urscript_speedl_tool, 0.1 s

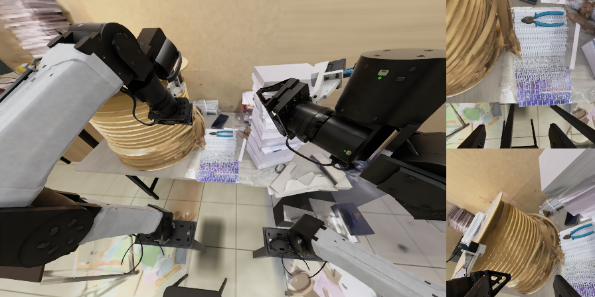R 99 154 285, -43 13 89, 56 81 15, 60. L -146 251 345, 7 88 47, 99 -1 -12, 60. Camera 566, -3 74 67, 100 3 0

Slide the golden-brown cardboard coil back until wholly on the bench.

speedl(in_tool([0.005, -0.015, 0.000, 0.08, -0.01, -0.01]), a=5) # right
rq_move(95) # right
speedl(in_tool([-0.003, 0.004, 0.000, 0.00, 0.00, 0.00]), a=5) # left
rq_move(93) # left
